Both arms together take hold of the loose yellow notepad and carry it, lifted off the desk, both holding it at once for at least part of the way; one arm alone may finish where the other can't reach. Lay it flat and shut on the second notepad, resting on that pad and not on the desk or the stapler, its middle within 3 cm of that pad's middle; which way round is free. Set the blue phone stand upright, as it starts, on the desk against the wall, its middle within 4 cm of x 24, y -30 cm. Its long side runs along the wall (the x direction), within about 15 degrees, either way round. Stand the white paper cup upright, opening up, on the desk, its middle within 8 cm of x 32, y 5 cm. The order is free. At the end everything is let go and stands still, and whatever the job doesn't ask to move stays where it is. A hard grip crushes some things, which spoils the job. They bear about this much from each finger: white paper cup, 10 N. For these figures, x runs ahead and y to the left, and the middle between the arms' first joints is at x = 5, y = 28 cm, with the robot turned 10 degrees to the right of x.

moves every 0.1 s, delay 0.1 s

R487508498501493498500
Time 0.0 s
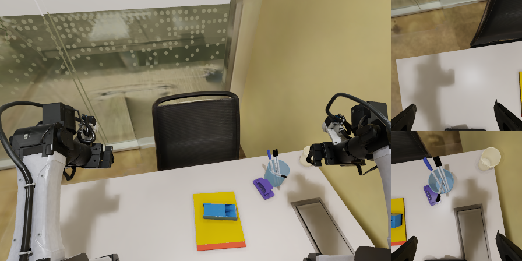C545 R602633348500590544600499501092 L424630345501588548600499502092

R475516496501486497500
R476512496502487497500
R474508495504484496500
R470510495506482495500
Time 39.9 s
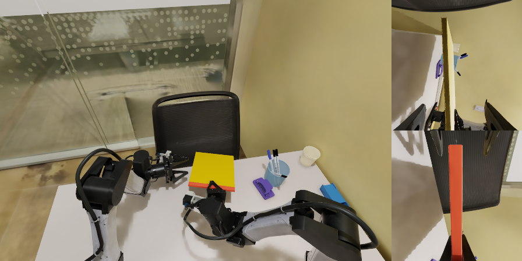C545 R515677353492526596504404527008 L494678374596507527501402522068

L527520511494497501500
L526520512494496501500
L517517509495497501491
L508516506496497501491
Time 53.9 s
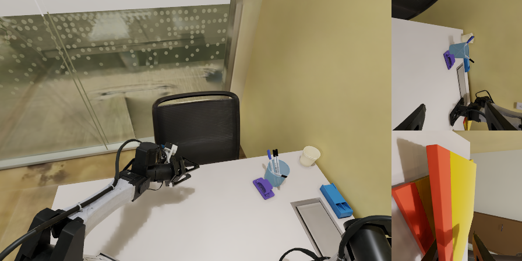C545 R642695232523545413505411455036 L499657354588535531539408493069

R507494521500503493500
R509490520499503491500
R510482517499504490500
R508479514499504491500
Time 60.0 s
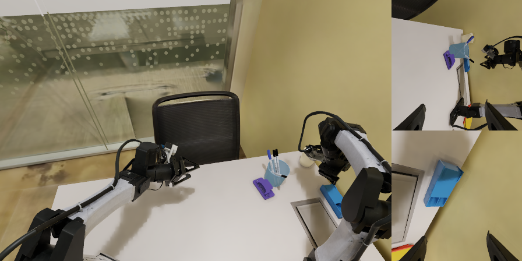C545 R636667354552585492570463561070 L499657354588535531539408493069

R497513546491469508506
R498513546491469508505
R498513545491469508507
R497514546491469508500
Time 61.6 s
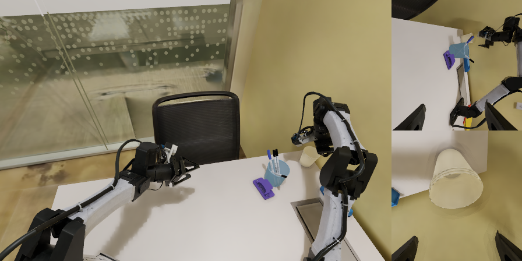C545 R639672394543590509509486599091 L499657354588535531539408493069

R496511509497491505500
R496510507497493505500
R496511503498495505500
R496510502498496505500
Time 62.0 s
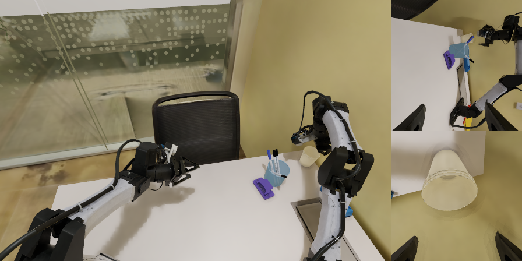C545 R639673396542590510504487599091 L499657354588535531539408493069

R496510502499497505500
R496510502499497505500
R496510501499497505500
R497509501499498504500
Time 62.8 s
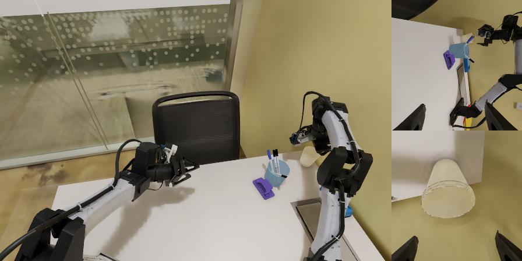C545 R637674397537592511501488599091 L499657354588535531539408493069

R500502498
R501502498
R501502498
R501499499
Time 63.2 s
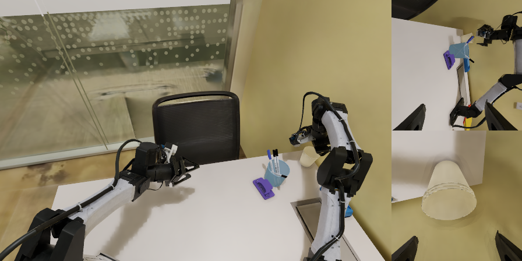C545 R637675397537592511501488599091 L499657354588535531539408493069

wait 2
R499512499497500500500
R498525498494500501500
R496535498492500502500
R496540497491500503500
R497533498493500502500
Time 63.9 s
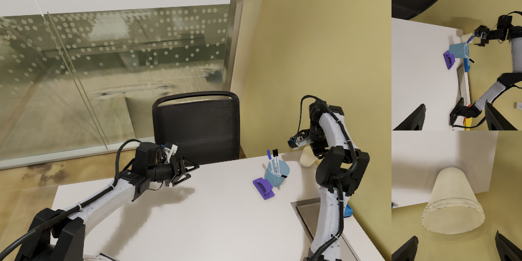C545 R637682396536593505501494600091 L499657354588535531539408493069

R497526499494500501500
R498514500497500501495
R499507501499500500495
R499499502500500500495
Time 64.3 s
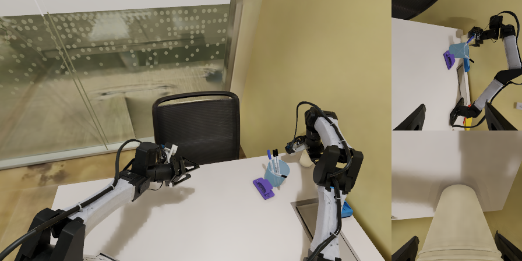C545 R637691395534594499501501600088 L499657354588535531539408493069

R499498502501501500495
R499498502501501500495
R499497502501500500495
R499497502501500500495
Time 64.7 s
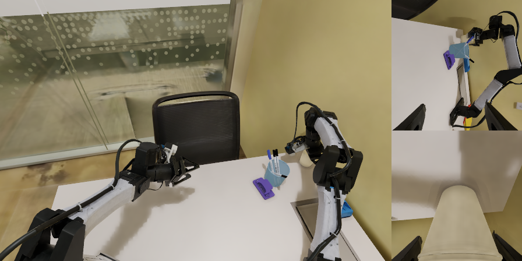C545 R637691395534594498501501600081 L499657354588535531539408493069

R499498502501500500495
R499497502501500500495
R499498501501500500495
R500498501500500500495
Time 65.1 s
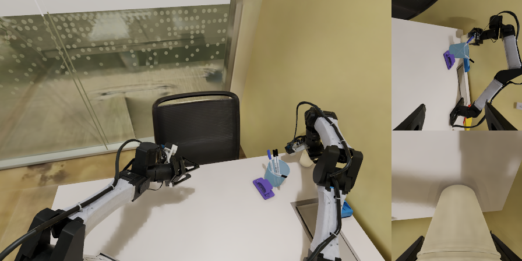C545 R637691395534594499501501600073 L499657354588535531539408493069

R499499500500500500495
R500499501501500500495
R499500500500500500495
R499501499499500500495
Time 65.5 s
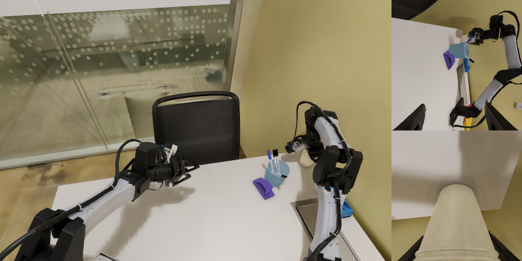C545 R637690396534594500501500600071 L499657354588535531539408493069

R499501499499500500509
hold
R499490498
R498480494
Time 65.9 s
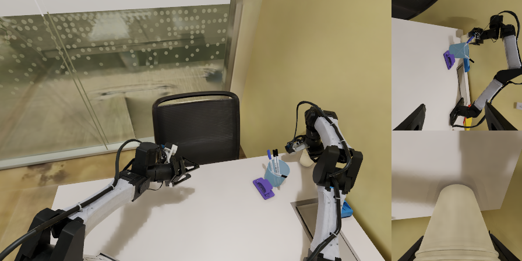C545 R637690395534594499501501600071 L499657354588535531539408493069

R499472494
R499465495
R500469499504500499500
R501476502505500499500
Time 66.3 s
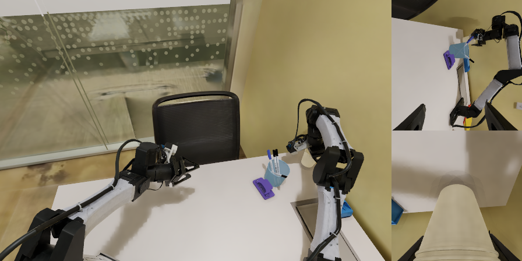C545 R636686392533594496501504600071 L499657354588535531539408493069

R501482502504500499500
R501483501504500499500
R501484502504500499500
R500485501504500499500
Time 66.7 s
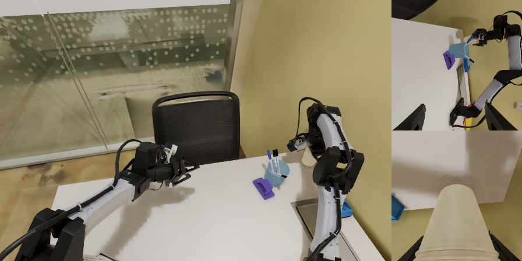C545 R636685393533594496501504600071 L499657354588535531539408493069

R500485501503500499500
R500486499
R500489501503500499500
R500493501
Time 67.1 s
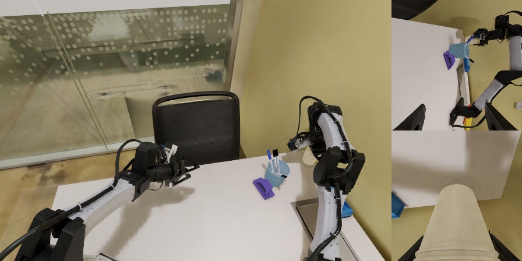C545 R636682393534594498501502600071 L499657354588535531539408493069

R500498499
R500504499
R500506499
R499506499
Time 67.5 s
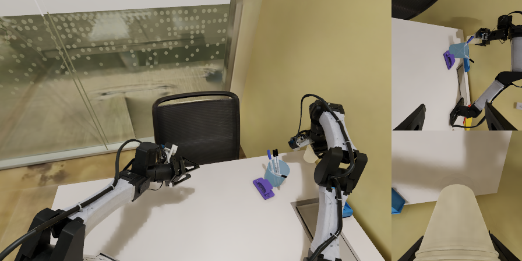C545 R636680393534594500501500600071 L499657354588535531539408493069

R500506499
R500506499
R500505499
R500505499
R500505499
R500505499
R500504499
R500503500
R500503500
R500503500
R500503500
R500502500
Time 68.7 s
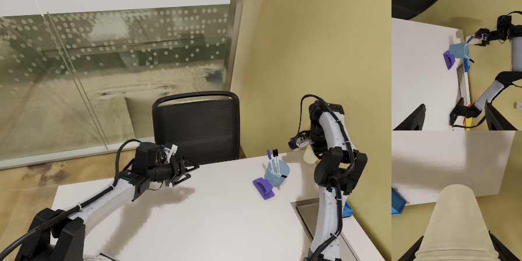C545 R636680392534594499501501600071 L499657354588535531539408493069

hold
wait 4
R502490489
R505479478
R507461466
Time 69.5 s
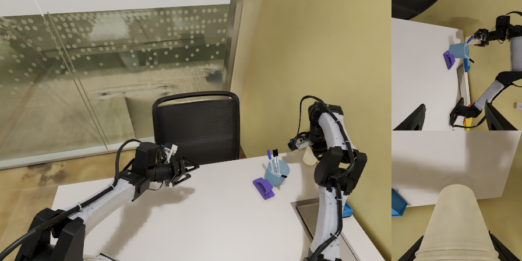C545 R636683390533594496501504600071 L499657354588535531539408493069

R510439463506500498500
R509433461508500498500
R505441458506499498500
R494457459503499499500
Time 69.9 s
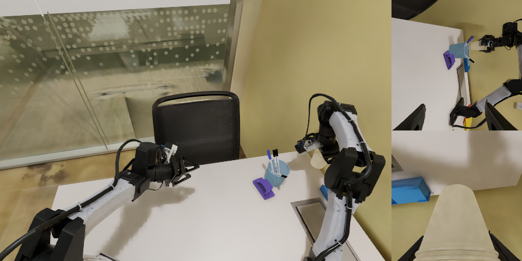C545 R637670379534594497502503600071 L499657354588535531539408493069

R485469460
R488478472
R482482474503500499500
R474486474503499499500
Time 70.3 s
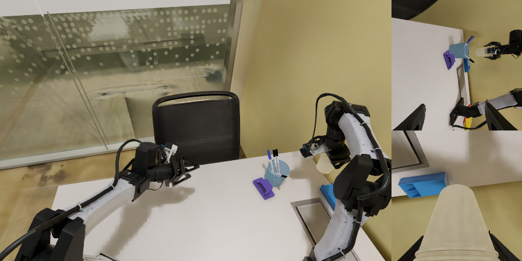C545 R634663368533594496502504600071 L499657354588535531539408493069

R472486478504499499500
R469485480505500499500
R467488479505501499500
R466491477505502499500
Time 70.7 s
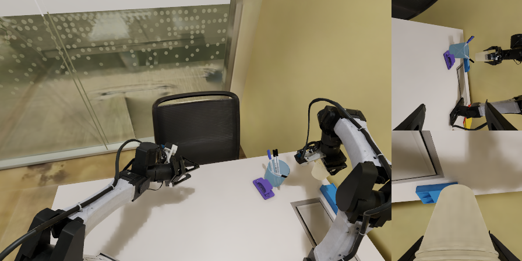C545 R624663360533594495500505600071 L499657354588535531539408493069

R465492477505502499500
R465492476505502499500
R468492478505502499500
R468493477505503499500
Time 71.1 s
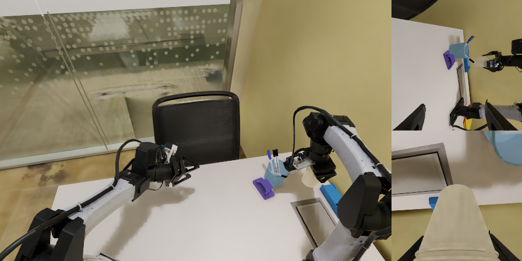C545 R612663353533594496499504600071 L499657354588535531539408493069

R468493475504503499500
R474493479504503499500
R473494479504503499500
R471495477504503499500
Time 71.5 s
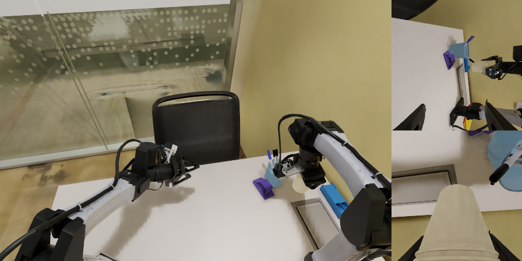C545 R601663347533594498498503600071 L499657354588535531539408493069

R478495481503503500500
R477496483504504500500
R473498483504504500500
R464502483504503501500
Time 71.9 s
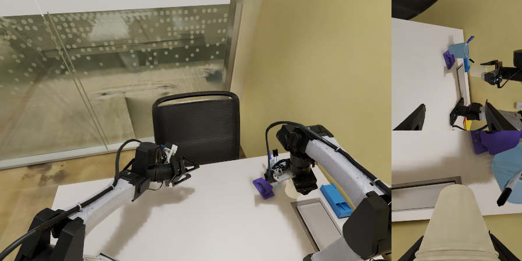C545 R592664342534594498499502600071 L499657354588535531539408493069

R462505486505503502500
R463509493505504502500
R462512498505504503500
R469512502504505503500
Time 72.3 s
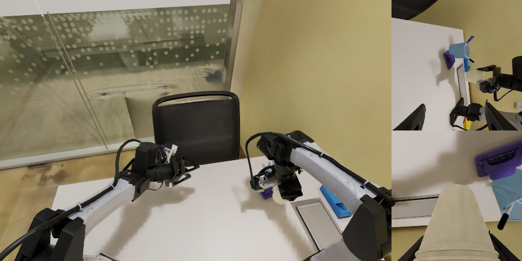C545 R580667338534594501497500600071 L499657354588535531539408493069

R470517506502504502500
R470520511502504502500
R466521514503503503500
R466520517504502503500
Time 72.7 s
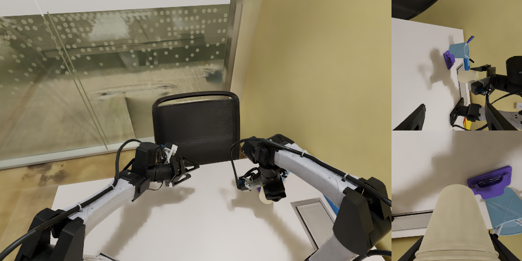C545 R570674341533594502499498600071 L499657354588535531539408493069

R465517519505502504500
R464516522505502504500
R473508517504502504500
R479512513501501502500
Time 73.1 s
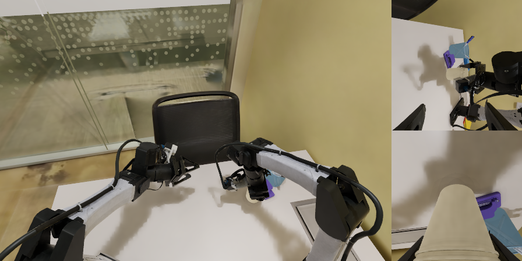C545 R560682346532595504500496600071 L499657354588535531539408493069

R482517511499501500500
R485520510497501499500
R490518506496500498500
R492506506
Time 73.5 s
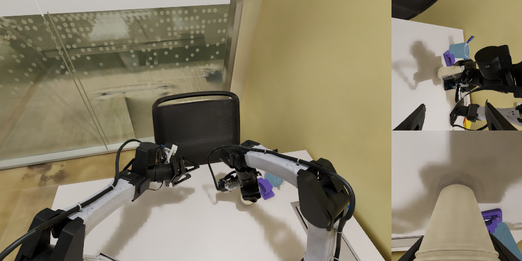C545 R557690348535594499501501600071 L499657354588535531539408493069

R492498507
R492498506502500502521
R493498506502500502521
R493497505502500502511
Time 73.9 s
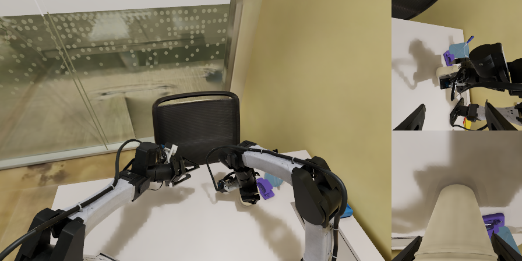C545 R556691348536593497501502600086 L499657354588535531539408493069

R493496505503500502500
R494497504
R496498503
R498486502504500504500
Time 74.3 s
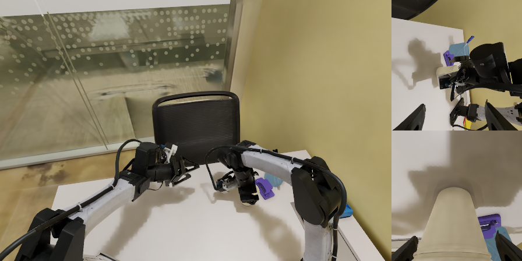C545 R555691349535594499501501600091 L499657354588535531539408493069

R499474502508500506500
R499462502512500508500
R500452501515500510500
R501450500515500511500
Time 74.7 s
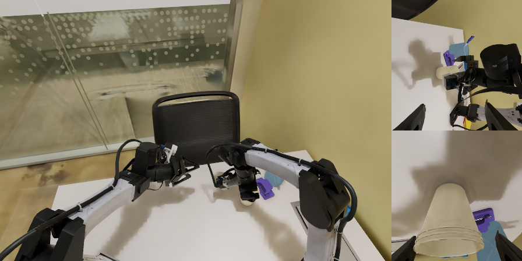C545 R554685350530595506501494600091 L499657354588535531539408493069

R502452499515500510500
R503469498510500507500
R503482497505500503500
R503493497
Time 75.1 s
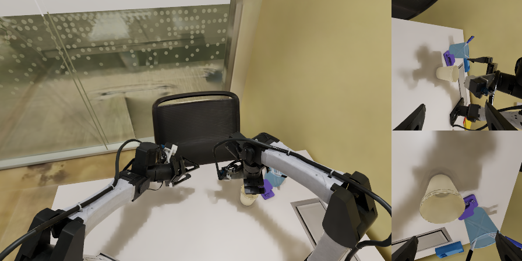C545 R553672351521596519503480598091 L499657354588535531539408493069

R503496497
R503496497
R503496497
R503496497
R503496497
R502497498
R502499498
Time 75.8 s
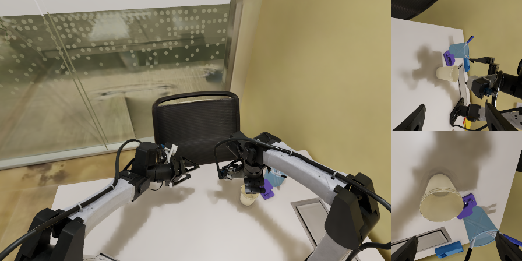C545 R553671351520596520503479598091 L499657354588535531539408493069

R502501498
R502502498
R501502498
R501502498
R501502499
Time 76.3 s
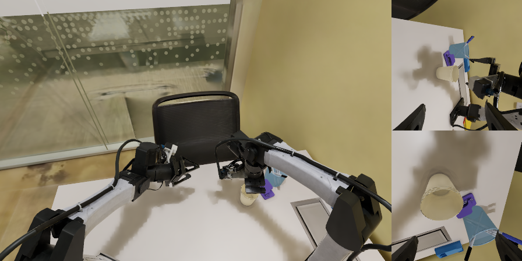C545 R554670351520596521503478598091 L499657354588535531539408493069

hold
hold
hold
hold
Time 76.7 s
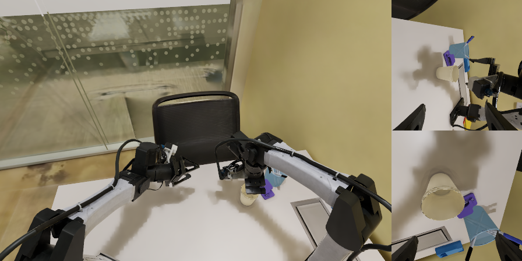C545 R554671351520596520503479598091 L499657354588535531539408493069

hold
hold
hold
hold
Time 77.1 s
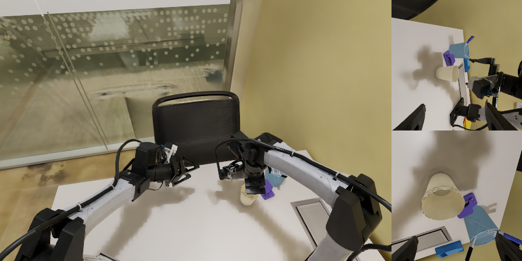C545 R554671351520596520503479598091 L499657354588535531539408493069

hold
hold
hold
hold
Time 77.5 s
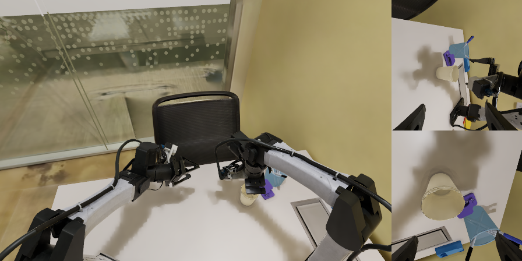C545 R554671351520596520503479598091 L499657354588535531539408493069

hold
hold
hold
hold
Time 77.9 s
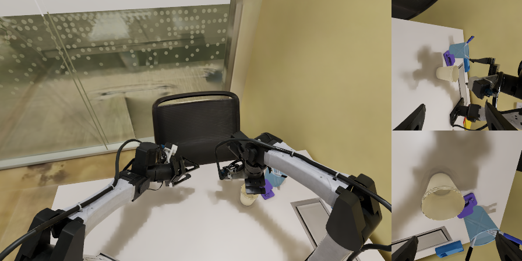C545 R554671351520596520503479598091 L499657354588535531539408493069

done
